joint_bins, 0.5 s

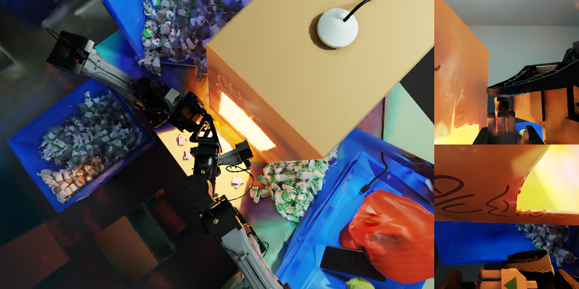R joints 87 66 57 -3 38 91, 122 50 344, 65 74 -16, -3 -18 -98, 81. L joints -60 54 9 80 9 -9, 115 58 345, 27 -78 57, -95 -30 4, 32. Camera 79 -42 974, 4 6 -100, 80 -60 0

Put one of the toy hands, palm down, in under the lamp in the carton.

129 129 129 128 130 128 190 128 128 128 128 128 128 74
